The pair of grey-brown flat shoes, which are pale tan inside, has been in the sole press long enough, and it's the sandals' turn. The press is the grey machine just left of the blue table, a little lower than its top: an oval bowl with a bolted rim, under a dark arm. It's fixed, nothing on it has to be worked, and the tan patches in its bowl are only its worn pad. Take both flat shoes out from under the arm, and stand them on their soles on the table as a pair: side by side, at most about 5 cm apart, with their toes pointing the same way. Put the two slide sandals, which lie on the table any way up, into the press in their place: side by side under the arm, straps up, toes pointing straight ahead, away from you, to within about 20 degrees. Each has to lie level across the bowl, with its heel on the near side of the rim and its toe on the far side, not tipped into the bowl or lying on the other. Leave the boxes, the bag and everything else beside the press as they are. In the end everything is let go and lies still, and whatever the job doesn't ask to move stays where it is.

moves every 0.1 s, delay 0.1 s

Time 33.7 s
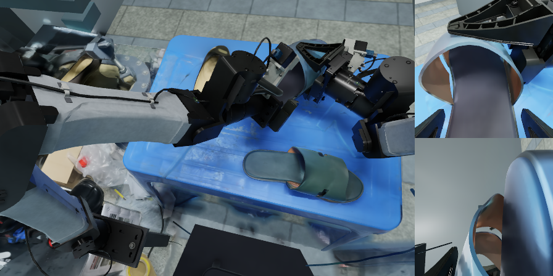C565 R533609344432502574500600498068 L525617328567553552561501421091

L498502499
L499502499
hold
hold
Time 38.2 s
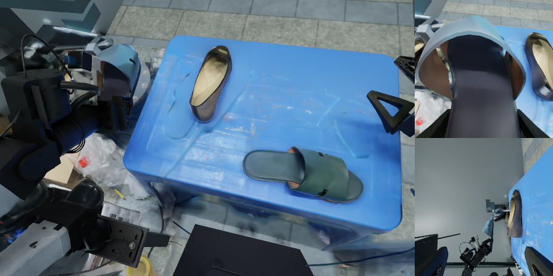C565 R563596317432500573499600499091 L432607324509563577599499489072

L449522494502509501490
L457528496504516500490
L463528499507522500490
L467531499507524499490
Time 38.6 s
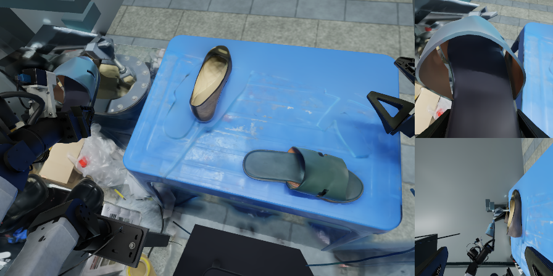C565 R563596317432500573499600499091 L407615323503562578600499497072

L469529500509525499490
L469525502512524500490
L470521511514522502490
L467514521517520504490
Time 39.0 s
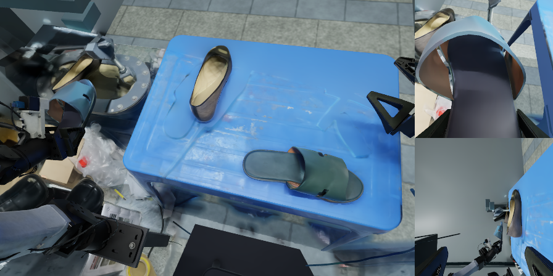C565 R563596317432500573499600499091 L393632320517564575598492485072

L474518527517517504490
L480525529515514502490
L488528531512512499490
L492530533510510497490
